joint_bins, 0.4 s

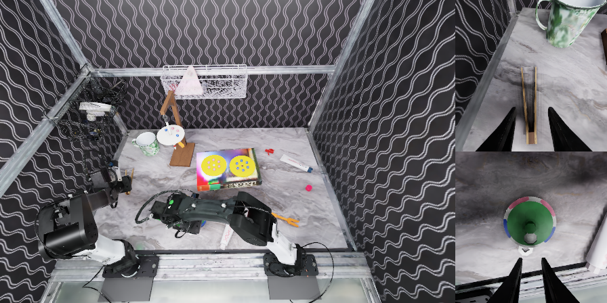R joints 74 124 98 -67 8 85, 136 78 54, 13 -6 -99, -20 -98 4, 30. L joints 24 86 33 10 10 8, 352 426 61, 72 13 -68, 18 -98 0, 45. Camera -126 -70 867, 63 0 -78, -1 -100 -1

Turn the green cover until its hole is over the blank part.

128 129 128 128 127 127 86 128 128 128 128 128 128 127
